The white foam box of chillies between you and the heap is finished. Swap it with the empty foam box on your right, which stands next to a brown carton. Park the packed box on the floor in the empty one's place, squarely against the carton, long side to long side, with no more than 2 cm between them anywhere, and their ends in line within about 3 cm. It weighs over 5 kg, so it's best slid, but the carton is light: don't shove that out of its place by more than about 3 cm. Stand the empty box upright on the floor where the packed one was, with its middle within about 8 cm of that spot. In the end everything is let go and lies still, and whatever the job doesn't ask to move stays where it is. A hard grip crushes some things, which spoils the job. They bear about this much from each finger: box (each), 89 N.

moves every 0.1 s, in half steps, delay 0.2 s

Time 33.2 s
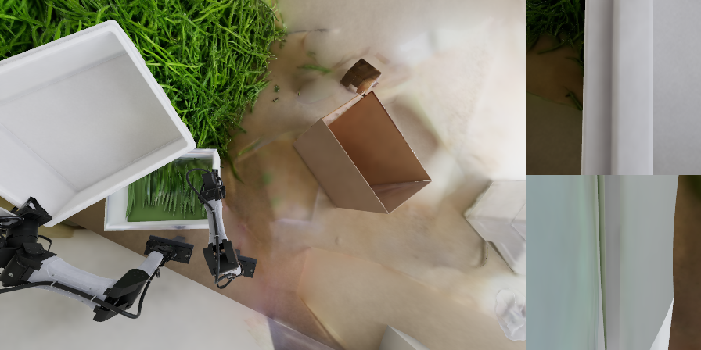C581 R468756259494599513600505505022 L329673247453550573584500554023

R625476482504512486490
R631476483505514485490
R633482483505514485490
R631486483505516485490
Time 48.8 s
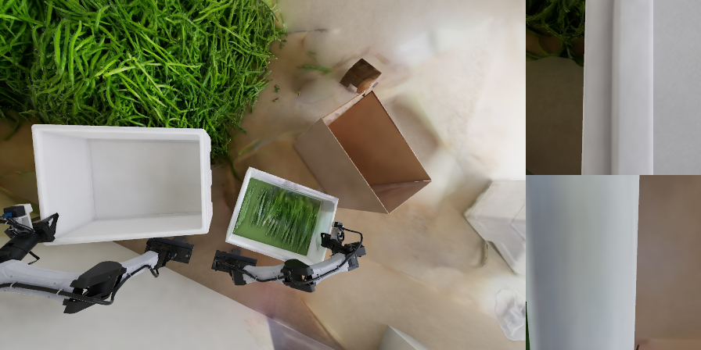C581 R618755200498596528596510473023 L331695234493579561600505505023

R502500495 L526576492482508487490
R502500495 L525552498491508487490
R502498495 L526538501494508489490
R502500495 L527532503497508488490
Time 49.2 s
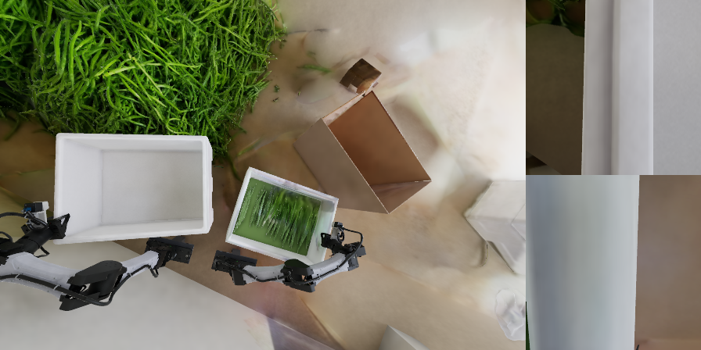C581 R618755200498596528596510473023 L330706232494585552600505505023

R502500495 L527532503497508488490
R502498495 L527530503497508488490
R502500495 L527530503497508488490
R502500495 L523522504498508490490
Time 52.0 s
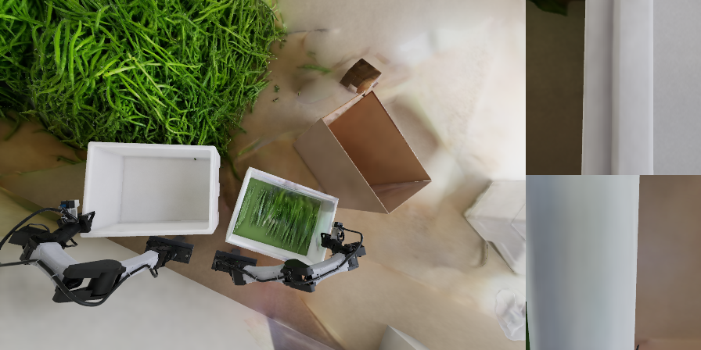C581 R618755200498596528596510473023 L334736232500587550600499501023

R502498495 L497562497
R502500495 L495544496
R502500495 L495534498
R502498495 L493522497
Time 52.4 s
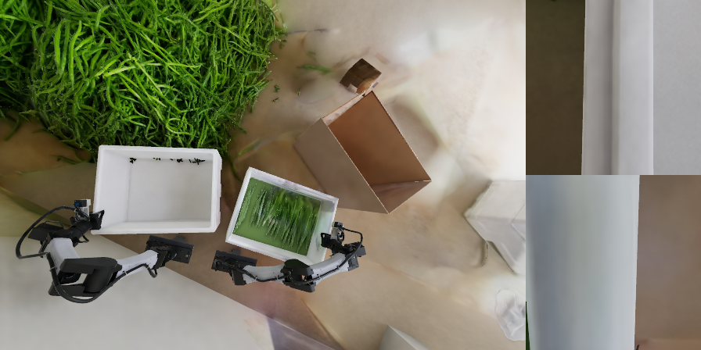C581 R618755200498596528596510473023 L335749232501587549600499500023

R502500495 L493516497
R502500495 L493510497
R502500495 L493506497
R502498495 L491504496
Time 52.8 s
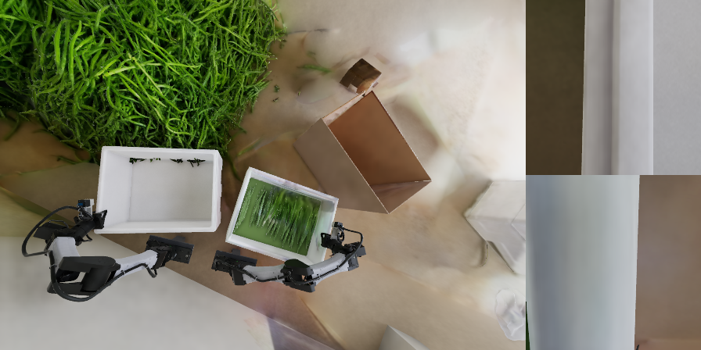C581 R618755200498596528596510473023 L335752232501587549600498500023

R502498495 L491504496
R502500495 L491504496
R502498495 L491504496
R502500495 L493504497
R502498495 L495504496
R502500495 L497502497
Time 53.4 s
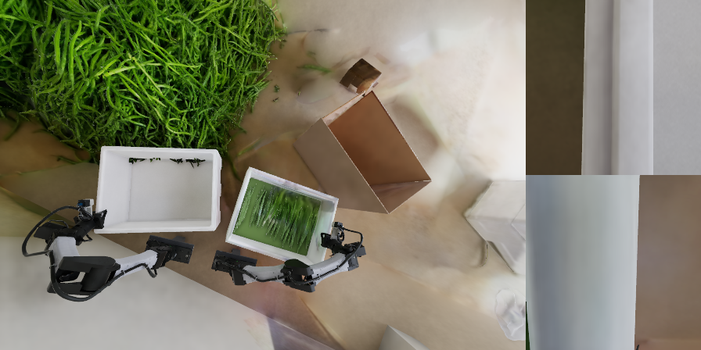C581 R618755200498596528596510473023 L334753232500587549600499501023

R502500495 L497502497
R502498495 L497502497
R502498495
R502500495
R502498495
R502500495
R502498495 L499502497500500500540
R502498495 L499502497500500500540
R502500495 L499502497499500502531
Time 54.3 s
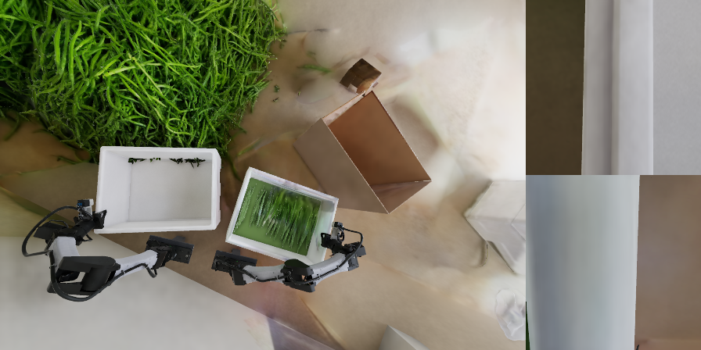C581 R618755200498596528596510473023 L334753232500587549600499502028

R502500495 L497502497
R502498495 L496502494
R502498495 L495500496
R502500495 L495500496
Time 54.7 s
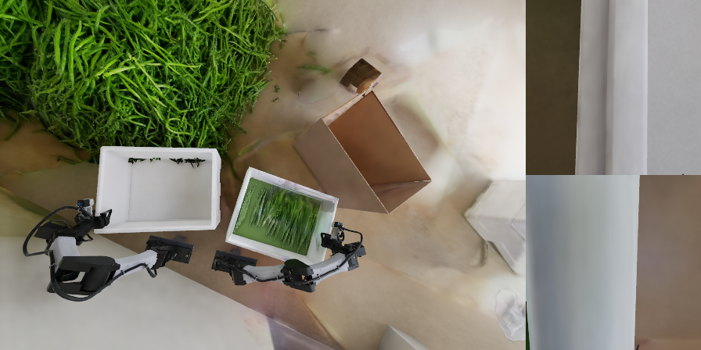C581 R618755200498596528596510473023 L335753233501587550600497503064

R502498495 L495500496
R502500495 L495490496
R502500495 L496480498
R502498495 L498456499
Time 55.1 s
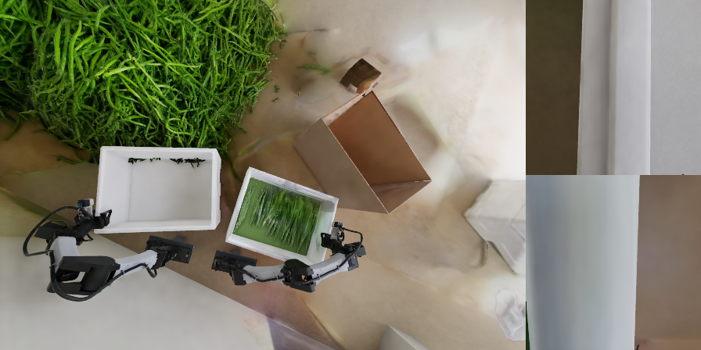C581 R618755200498596528596510473023 L335753233501587550600498503064

R502498495 L496432500
R502500495 L482394505502502510500
R502500495 L471364511506502516500
R502500495 L470350513505502518500
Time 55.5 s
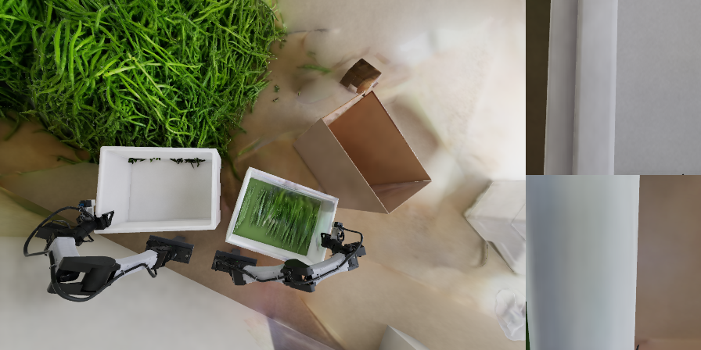C581 R618755200498596528596510473023 L338751231506588547600492503064

R502498495 L477350512506502516500
R502500495 L495364520504502515500
R502500495 L514378528502504514500
R502500495 L546400549499504513500
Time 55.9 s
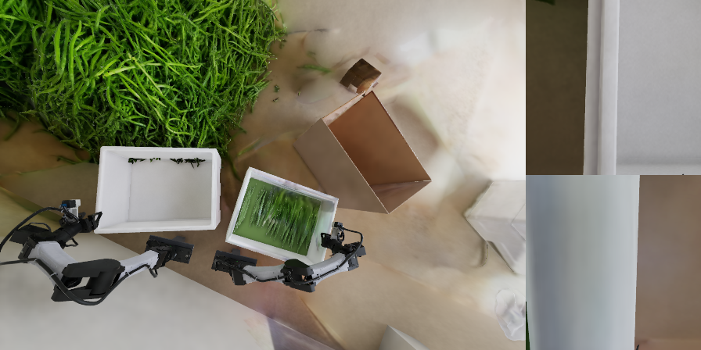C581 R618755200498596528596510473023 L336732232504588547600494503064

R502500495 L566418563495502511500
R502498495 L593440575491502509500
R502498495 L610456581488498508500
R502498495 L625474579485496504500
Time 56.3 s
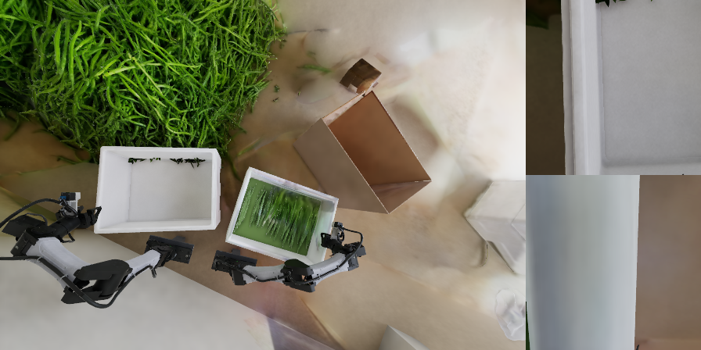C581 R618755200498596528596510473023 L345721241504589545600498496064

R502498495 L627488573484492501500
R502500495 L627492564486490502500
R502500495 L627490558488488503500
R502500495 L632486542491488505500
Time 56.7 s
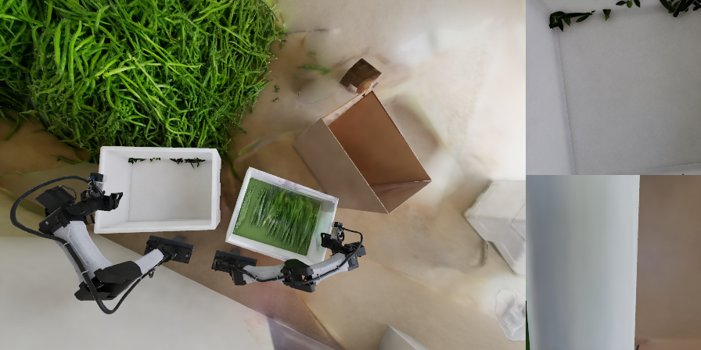C581 R618755200498596528596510473023 L368718256506592538599498488064

R502500495 L636486535496488505500
R502498495 L639484523500488504500
R502500495 L641484518503488503500
R502500495 L642486507503488503500
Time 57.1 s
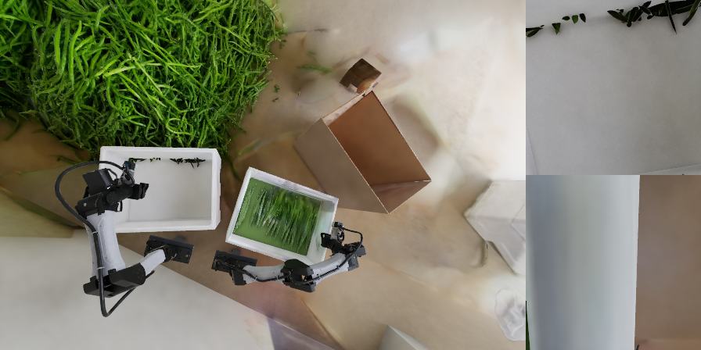C581 R618755200498596528596510473023 L394718265507595532599498484064

R502498495 L641486505504488502500
R502498495 L638486490504488502500
R502500495 L635486482504488502500
R502498495 L632486466505488502500
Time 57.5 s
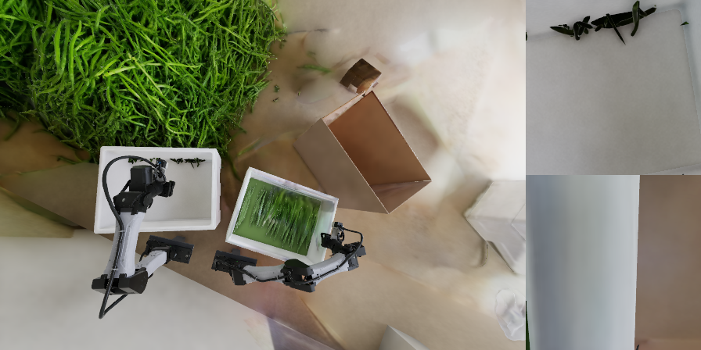C581 R618755200498596528596510473023 L421718267508595531598499480064

R502498495 L629486453505488502500
R502500495 L628486442505488502500
R502500495 L624486435505488502500
R502500495 L613490426506488501500
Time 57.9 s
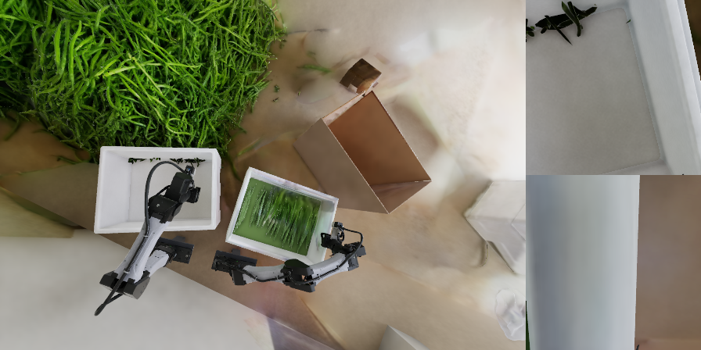C581 R618755200498596528596510473023 L448718261509595530597499475064

R502500495 L606492425509488500500
R502500495 L587502414513488499500
R502500495 L572512403516488499500
R502498495 L549526386519488498495
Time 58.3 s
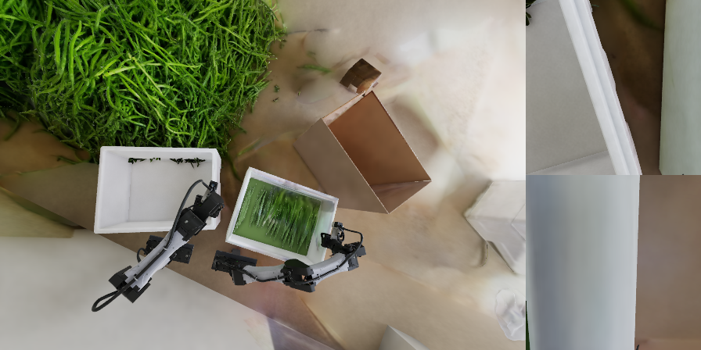C581 R618755200498596528596510473023 L470718246511594531596499471064

R502498495 L537522376525488494495
R502500495 L526516376529486489500
R502500495 L523514381530486487500
R502498495 L519512405527484488500
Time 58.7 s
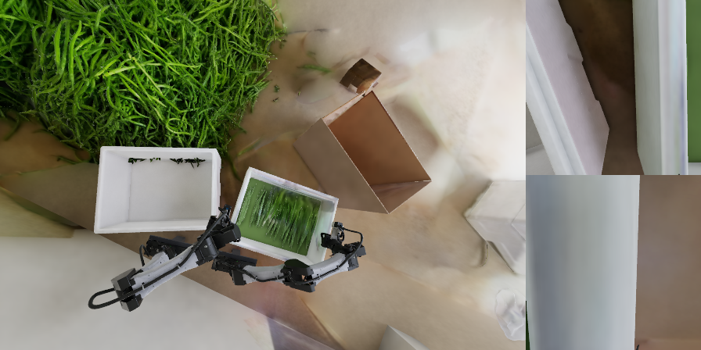C581 R618755200498596528596510473023 L481726222511593535594502466060

R502500495 L517508424524484487500
R502498495 L514502454521482488500
R502498495 L509506471518484490500
R502498495 L502502495514486493500
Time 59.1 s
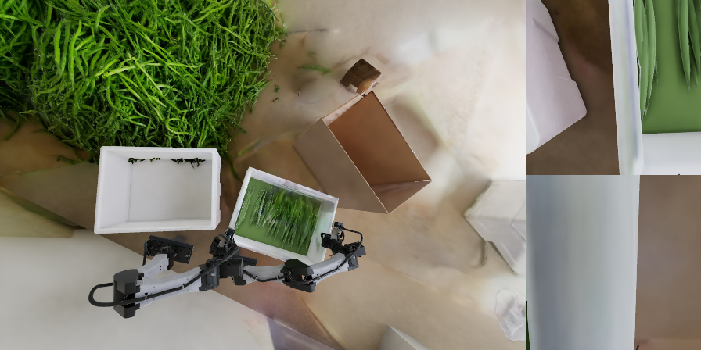C581 R618755200498596528596510473023 L486729202515589544593501464060

R502500495 L499496506511490496500
R502500495 L499494513510492498500
R502500495 L500494511510494498500
R502500495 L500496511509496500500
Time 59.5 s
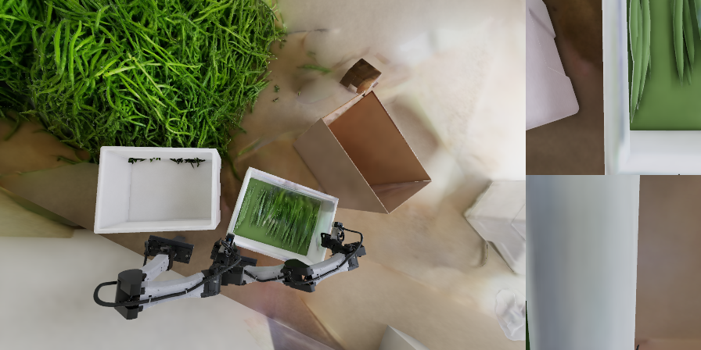C581 R618755200498596528596510473023 L486730199516587547595500469060

R502500495 L499494508509496500500
R502498495 L499496506506498501500
R502500495 L500496504
R502500495 L498496504
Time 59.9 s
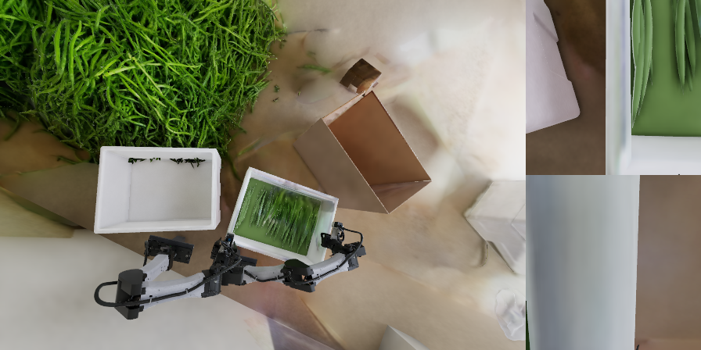C581 R618755200498596528596510473023 L486730200515586549595500470060

R502500495
R502500495
R502500495
R502500495
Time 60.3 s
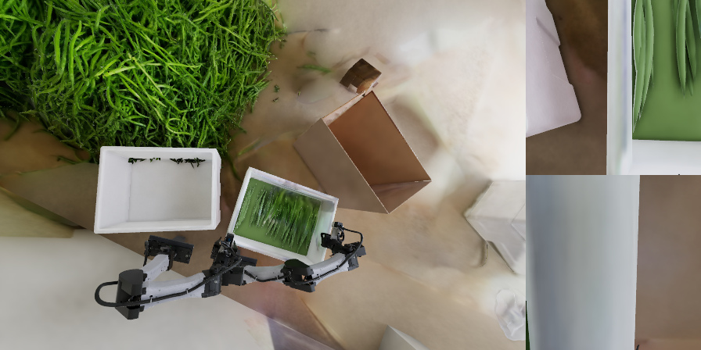C581 R618755200498596528596510473023 L486730200515585551596501471060

R502500495 L504502502
R502498495 L505506504
R502500495 L505518509
R502498495 L507530514
R502500495 L507546523499502502500
R502498495 L502558529
R502500495 L499560530499504506500
R502500495 L498560528499504506500
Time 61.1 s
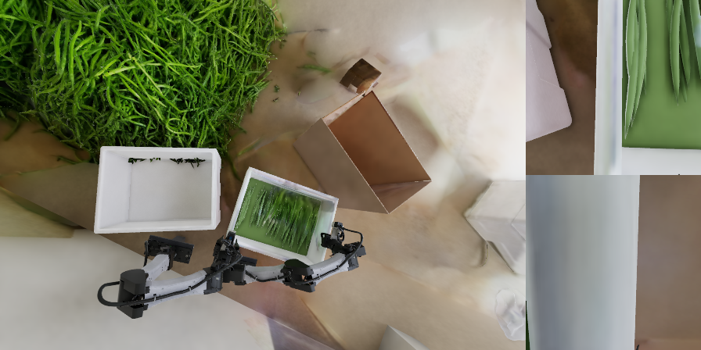C581 R618755200498596528596510473023 L489734202517584551596497471060

R502498495 L499558526498504505492
R502498495 L499558526497504507492
R502500495 L497554525497504507488
R502500495 L497550521497506507491
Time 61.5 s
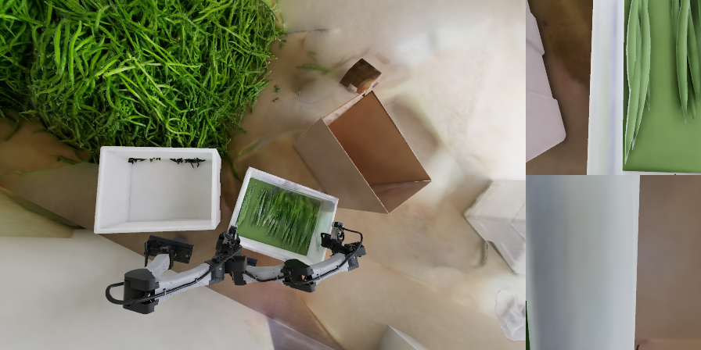C581 R618755200498596528596510473023 L491742207518583552596497472054

R502500495 L495544515495506506500
R502500495 L494538513495506506500
R502498495 L494530508495504506500
R502500495 L494524504496504505500
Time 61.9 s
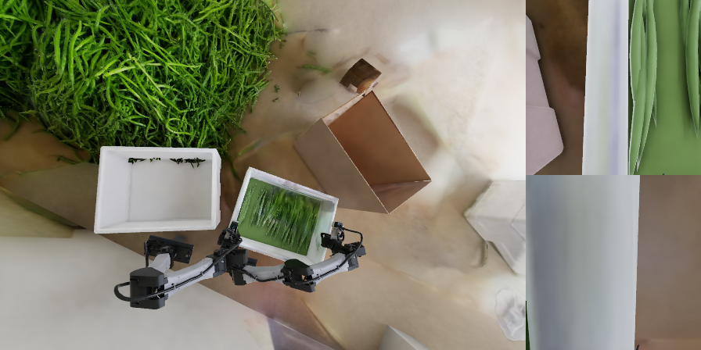C581 R618755200498596528596510473023 L492748211517583552596498472044

R502500495 L495518502494504504500
R502500495 L494516499494504504500
R502500495 L494514499496502505500
R502498495 L494514499
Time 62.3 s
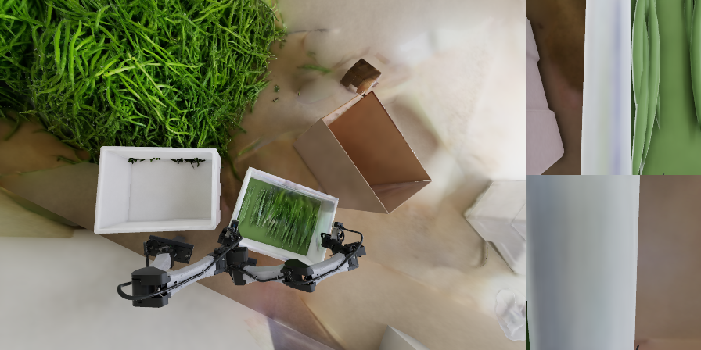C581 R618755200498596528596510473023 L492749212517584552596499471044

R502498495 L494514499
R502500495 L495512498
R502498495 L493512497
R502498495 L494510495
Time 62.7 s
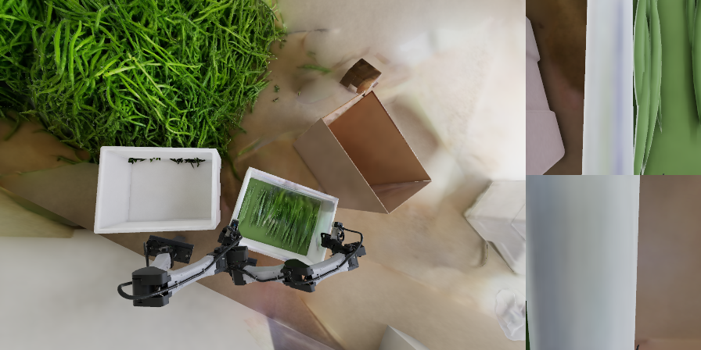C581 R618755200498596528596510473023 L492750213516584552596499471044

R502498495 L494510495
R502500495 L494508495
R502500495 L494508495
R502500495 L495508496497502501460
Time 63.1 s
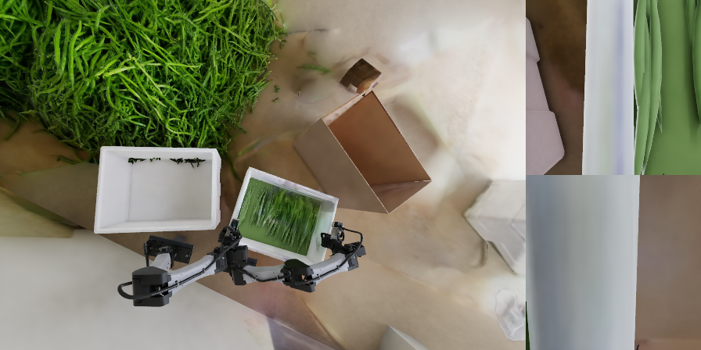C581 R618755200498596528596510473023 L492750213516584552596499471044

R502500495 L495508498497502501460
R502498495 L501506492496504500480
R502500495 L500506491496502500480
R502498495 L501506492496502500480
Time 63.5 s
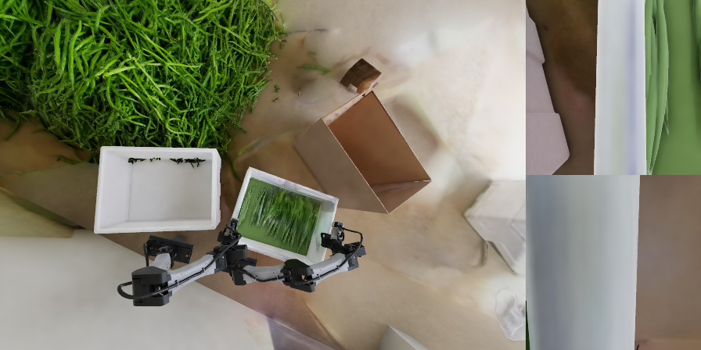C581 R618755200498596528596510473023 L491750214515584552596501471022

R502498495 L501506492
R502498495 L502506490
R502500495 L502506490
R502498495 L501506492
R502498495 L501506492
R502500495 L501506492
R502498495 L501506492
R502498495 L501506492
R502498495 L502506495
R502498495 L504502500497504501490
R503496493501506498490 L506498507
R503496493499508497490 L507496514497506501490
R502496490499510497490 L511492525498508499490
R502492490499512497490 L514488537500510500490
R503488488499516497490 L516484551500514500490
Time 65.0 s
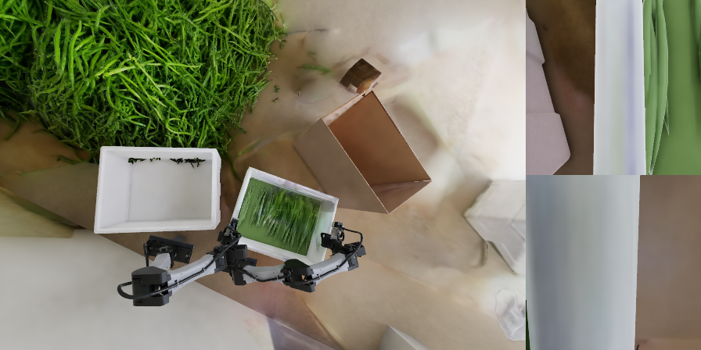C581 R618755200498596528596510473023 L491750214515584552595501470022

R503484488499520497490 L520482562502516501490
R502482486499522497490 L524478579504520502490
R503478484499526497490 L531472602503524499490
R504476482498530499490 L532470609505528502490
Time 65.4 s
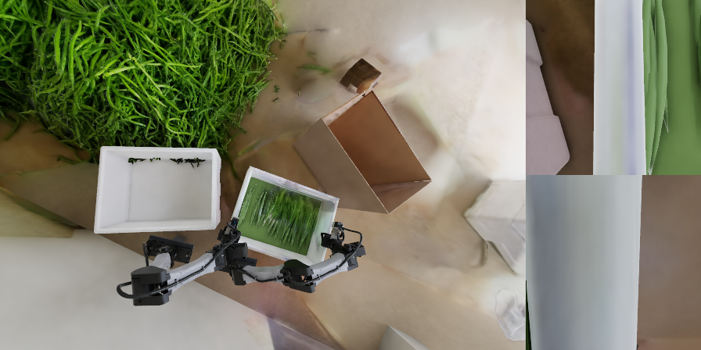C581 R619755200500596528596508472022 L491750215516585551595500469022

R502474481498532499490 L540464630504530500490
R503470479500536500490 L542464631505534502490
R503468479500534500490 L546458640503534499490
R504466482500532500490 L547454638503532497490
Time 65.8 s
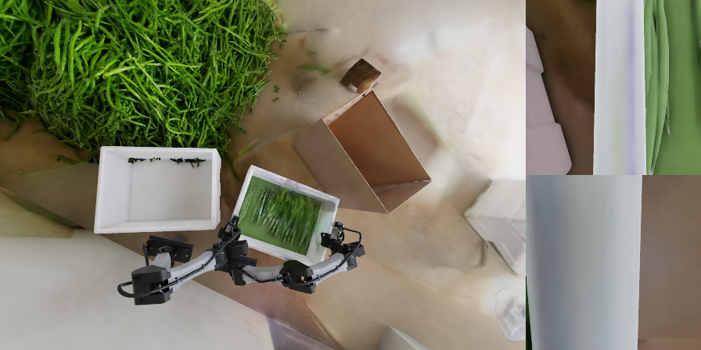C581 R619755200502596528595507470022 L492750217516584551595501468021

R503464479500536500490 L547454638506538501490
R502460477500532500490 L549448630512532497490
R502460477500536500490 L552450631510536498490
R503456475501532498490 L552448607515530496490
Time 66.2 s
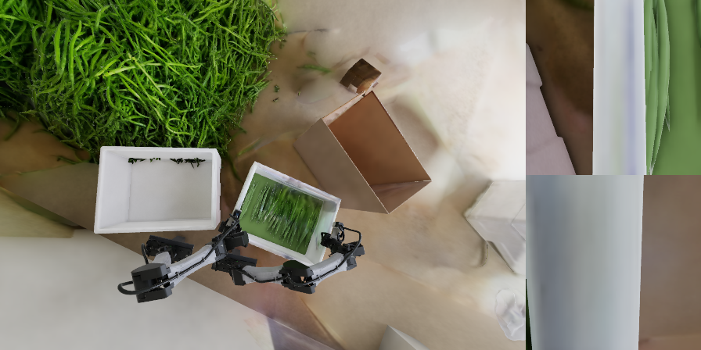C581 R619755200503596527593507464022 L493750226518587546592501461022

R501454474502530496490 L550448593518526495490
R502454472502530496490 L556442604519526493490
R500450471501534498490 L561444613519530493490
R501448474501532498490 L562442605519528491490
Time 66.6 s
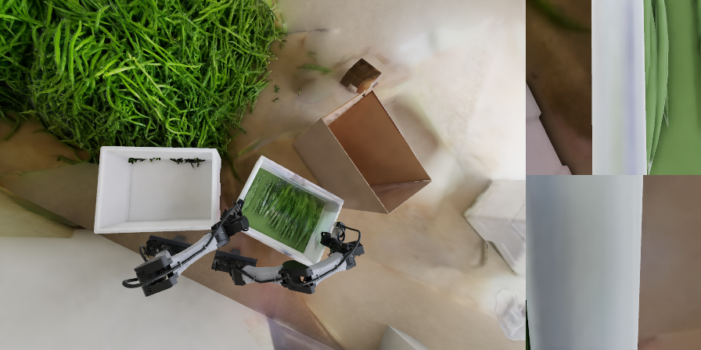C581 R619755201504596526590508457022 L496751236522588542588500453022

R499448473502532496490 L568434616522530490490
R499448473502536496490 L574434623522534490490
R498446475502534496490 L571432609524530487490
R498446475502530496490 L569424604525528487490
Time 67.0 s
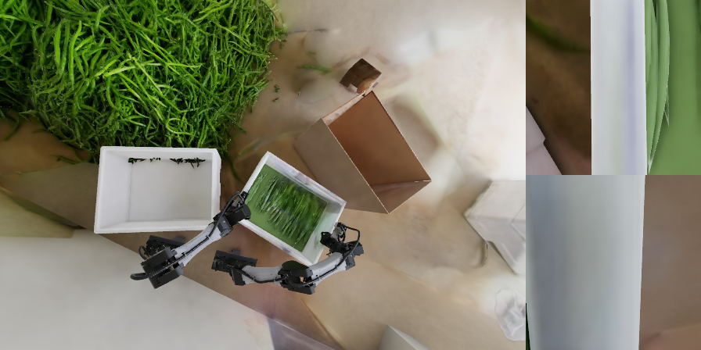C581 R619755201506597525587507451022 L499751244524589539585500448022

R497444477502532496490 L575424611524530487490
R497446477502530496490 L578418608525528483490
R497444477502530496490 L574418597524528485490
R499446478502528496490 L573416590525524483490
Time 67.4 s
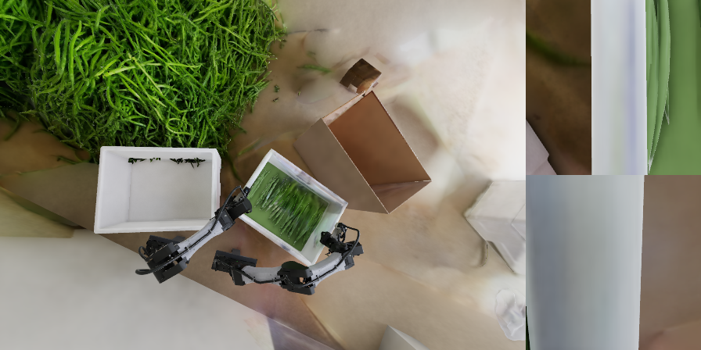C581 R619755200507597525584507446022 L501751251524590537582501443022

R498446479502528495490 L577410596526526481490
R498444479502528495490 L574410589526524481490
R498446481502526495490 L577412588527524479490
R498446481502526495490 L583404593528524477490
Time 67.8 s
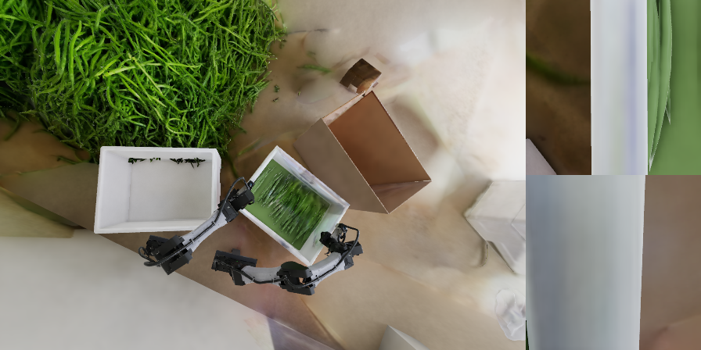C581 R619755200509597524581507441022 L504751258525590534579501439022

R498444481502526495490 L579404587527524479490
R499444482502522495490 L576398580529522476490
R499444484502526495490 L583400588526524477490
R499440487502526495490 L586400587527524475490
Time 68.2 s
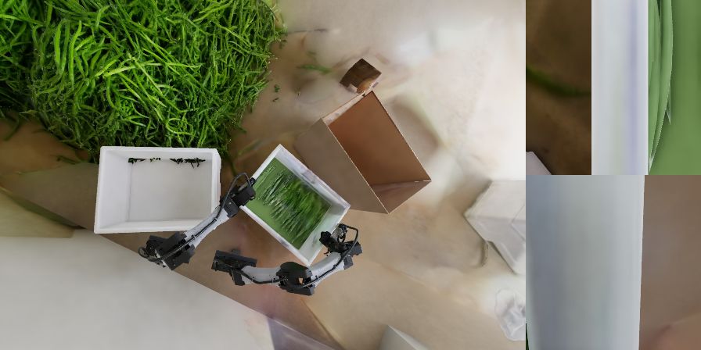C581 R618755200509597523578507438022 L506751262526591533577501436022

R499438487502524495490 L587392588528524473490
R501438487502524495490 L582394581528524473490
R505434489503522493490 L577394572528520473490
R505434489504520491490 L572394564527518475490
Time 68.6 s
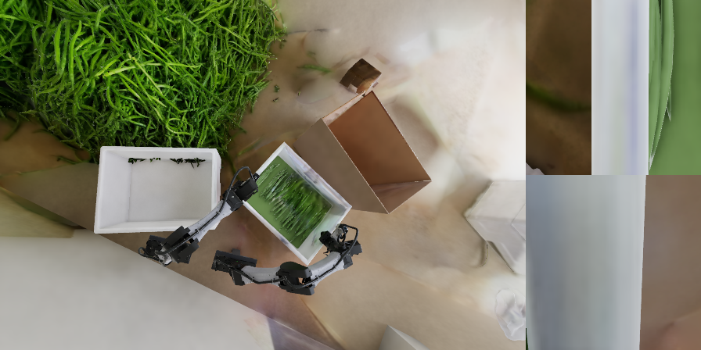C581 R618755200510597522576507435022 L509751267527591532574501433022

R506432492504522491490 L580394571528520473490
R504436491504520491490 L575394563528518473490
R505436494504522491490 L580390569526520472490
R504436491504520491490 L576388561526518472490
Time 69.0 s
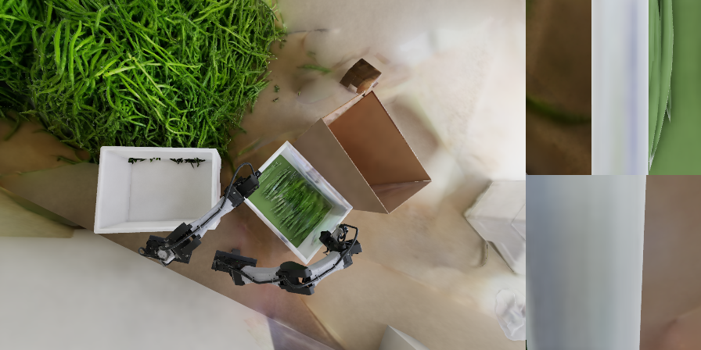C581 R618755201510597521573507432022 L511751271528591531572501431022

R504436491506518492490 L570384554526516472490
R503436493506518492490 L575382558526516472490
R503436493506518492490 L574382555526516472490
R503436493504516491490 L572382550527516470490
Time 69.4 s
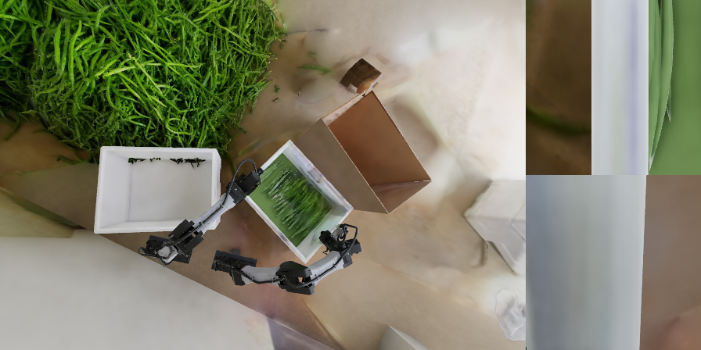C581 R618755201510597521571507430022 L513751274528591530570502429022

R506436492504514491490 L571374547527514469490
R506436492507514490490 L568376544527514470490
R508436493505514489490 L565378541527512470490
R506436492505514489490 L563378540527512470490
